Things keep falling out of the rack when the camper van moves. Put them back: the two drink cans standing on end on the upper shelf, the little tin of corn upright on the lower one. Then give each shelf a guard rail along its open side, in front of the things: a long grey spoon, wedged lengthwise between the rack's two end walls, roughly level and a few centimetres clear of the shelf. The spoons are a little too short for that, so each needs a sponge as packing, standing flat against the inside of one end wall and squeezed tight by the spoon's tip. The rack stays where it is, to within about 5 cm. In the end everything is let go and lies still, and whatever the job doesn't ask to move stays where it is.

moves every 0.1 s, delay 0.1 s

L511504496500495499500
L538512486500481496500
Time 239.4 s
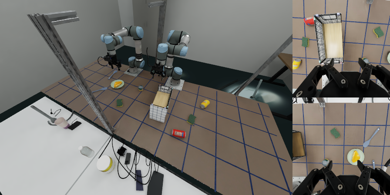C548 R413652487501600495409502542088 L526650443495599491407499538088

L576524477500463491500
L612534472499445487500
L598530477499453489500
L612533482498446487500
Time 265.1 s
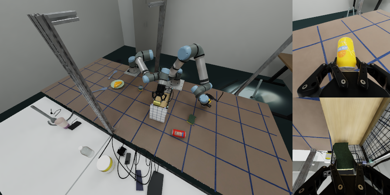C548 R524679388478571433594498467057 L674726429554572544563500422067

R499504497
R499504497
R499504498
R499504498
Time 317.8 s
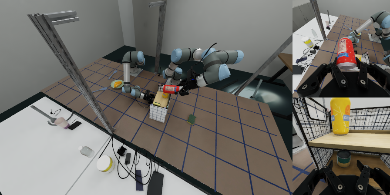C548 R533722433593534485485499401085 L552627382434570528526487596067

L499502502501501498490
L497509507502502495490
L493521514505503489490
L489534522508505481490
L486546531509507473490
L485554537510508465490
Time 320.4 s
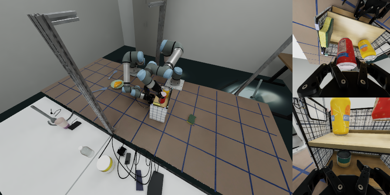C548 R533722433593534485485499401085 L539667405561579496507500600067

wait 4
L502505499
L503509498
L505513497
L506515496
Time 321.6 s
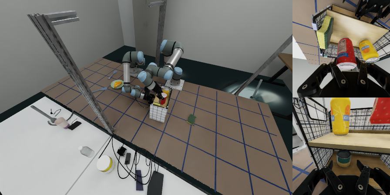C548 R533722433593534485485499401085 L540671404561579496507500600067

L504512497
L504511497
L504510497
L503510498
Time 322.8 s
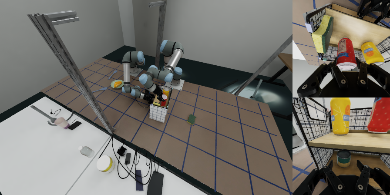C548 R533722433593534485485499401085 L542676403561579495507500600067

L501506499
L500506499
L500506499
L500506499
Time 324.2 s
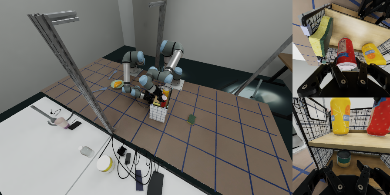C548 R533722433593534485485499401085 L542679403561579496507500600067

hold
hold
L500500500500500500514
L500500500500500500514
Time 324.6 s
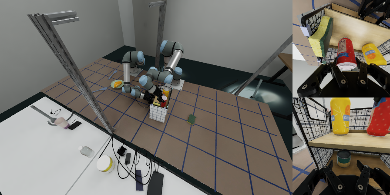C548 R533722433593534485485499401085 L542679403561579496507500600067

L500500500500500500514
L500500500500500500514
L500500500500500500514
hold
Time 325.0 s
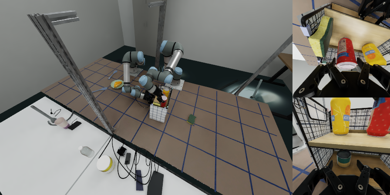C548 R533722433593534485485499401085 L542679403561579496507500600080

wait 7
L500494500
L500488500
L500482500
L500477500
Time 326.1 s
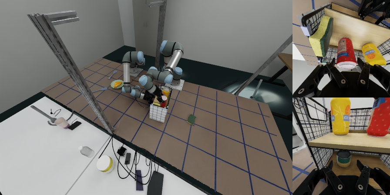C548 R533722433593534485485499401085 L542678403561579496507500600081

L500474500
L501473500
L501473500
L501473500
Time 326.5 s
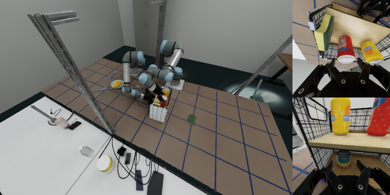C548 R533722433593534485485499401085 L542672403561579496507500600081

L501478500
L500484500
L500490500
L500494500
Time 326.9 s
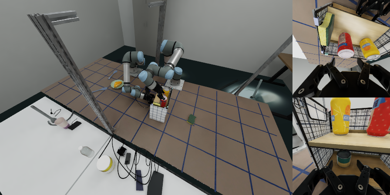C548 R533722433593534485485499401085 L542667403561579496507500600081

L500496500
L500497500
L500497500
L501498500
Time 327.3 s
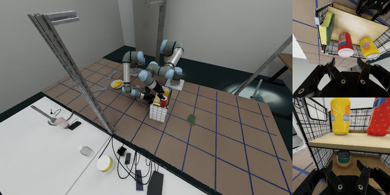C548 R533722433593534485485499401085 L542667403561579496507500600081

hold
hold
hold
hold
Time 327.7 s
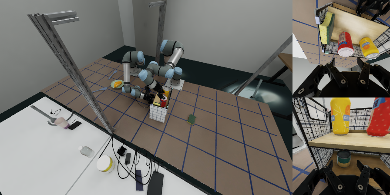C548 R533722433593534485485499401085 L542666403561579496507500600081

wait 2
L513502492499494504500
L541502475498482511500
L570502460497471519500
L577500456496468520500
L562499464497474516500
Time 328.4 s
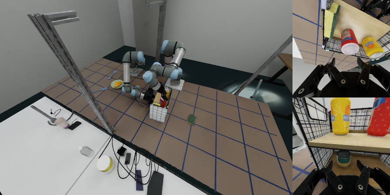C548 R533722433593534485485499401085 L550667398556583502495501600081

L542498476497483511500
L523498487498490506500
L511499493499495503500
L504499497
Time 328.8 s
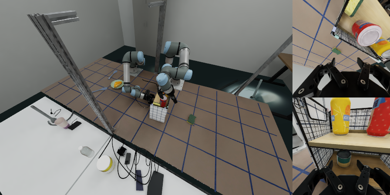C548 R533722433593534485485499401085 L562667391545589509478502598081

L501499498
hold
hold
hold
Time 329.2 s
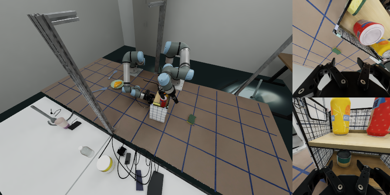C548 R533722433593534485485499401085 L563666391544589509476502597081

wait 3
L503506498500499501500
L515519491499495504500
L532540482497488508500
L554563472495481513500
L574584466493474517500
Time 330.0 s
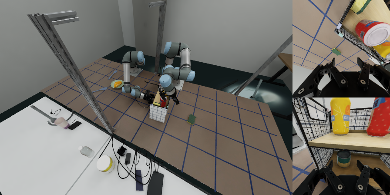C548 R533722433593534485485499401085 L566671389541590510472502596081

L592598463491469520500
L576579472492474516500
L584583475491473517500
L590583481489472517500
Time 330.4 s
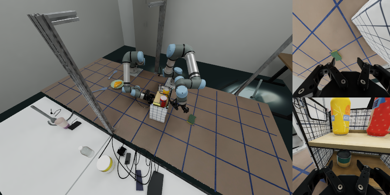C548 R533722433593534485485499401085 L584691380525596512451502587081

L596585485488470518500
L577566490490476514500
L573560495490478513500
L564550499491481511500
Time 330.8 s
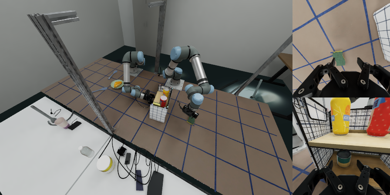C548 R533722433593534485485499401085 L607712376508599506431501573081

L552539501492485509500
L537527501494489507500
L522516501496493504500
L512509501498496502500
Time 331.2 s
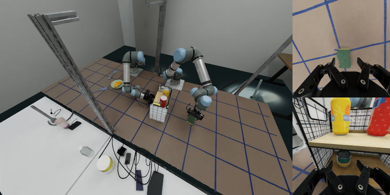C548 R533722433593534485485499401085 L618720376501600501424500565081

L506504501
L503502501
L502501501
hold
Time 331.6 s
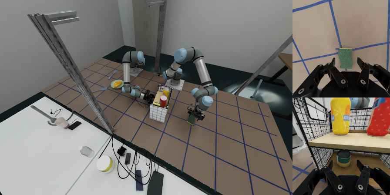C548 R533722433593534485485499401085 L620721376500600500422500563081

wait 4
L500505500500500500507
L500511500500500500507
L500517500500500500507
L500522500500500500507
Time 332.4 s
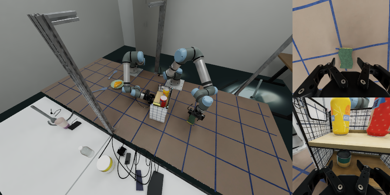C548 R533722433593534485485499401085 L620723376500600500422500562082

L500524500
L500525500
L499526501
L499526501
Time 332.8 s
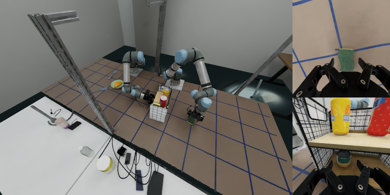C548 R533722433593534485485499401085 L620728376500600500422500562088

L499521501
L499520501
L499519501
L499517501
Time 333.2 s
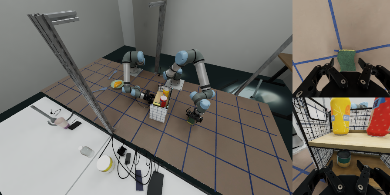C548 R533722433593534485485499401085 L620733376500600500422500562088

L499517500
L499516500
L499513500
L499510500
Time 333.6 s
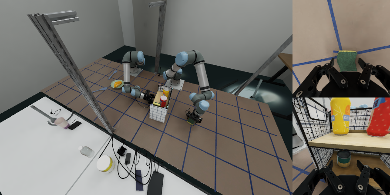C548 R533722433593534485485499401085 L620737376500600500422500562088

L499506500
L499504500500499500460
L499502500500499500460
L499502500500499500460
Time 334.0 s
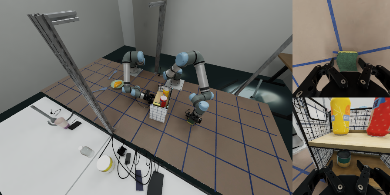C548 R533722433593534485485499401085 L620739376500600500422500562088

hold
L499501500500500500460
L500500500500500500460
L500500500500500500460
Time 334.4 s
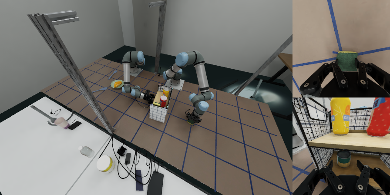C548 R533722433593534485485499401085 L620739376500600500421500561059

L500499500500500500460
L500499500500500500460
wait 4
L500493500
L500487500
L500482499
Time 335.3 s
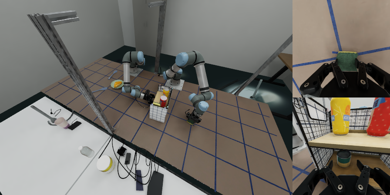C548 R533722433593534485485499401085 L620739377500600500421500561059

L501478499
L501476499
L501480499
L501486499
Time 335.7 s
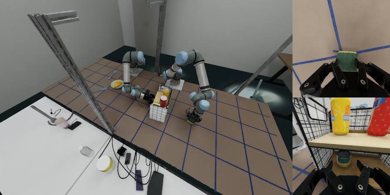C548 R533722433593534485485499401085 L620734377500600500421500561059

L501491499
L501495499
L501497499
L501498499
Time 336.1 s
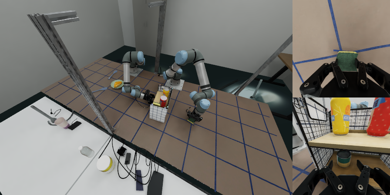C548 R533722433593534485485499401085 L620732377500600500421500561059

L501499499
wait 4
L499497500500499501490
L495487499498496501490
L488471499495491503490
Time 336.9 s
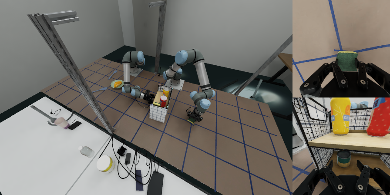C548 R533722433593534485485499401085 L620731376500600500421500561059

L480453500491484504490
L472435502488478507490
L464418505485472509490
L456404509482468512490
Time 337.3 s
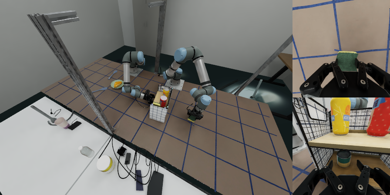C548 R533722433593534485485499401085 L616721376497600493415501552059

L450394514481464515490
L445387520480462518490
L441384527480462521490
L454411523485471517490
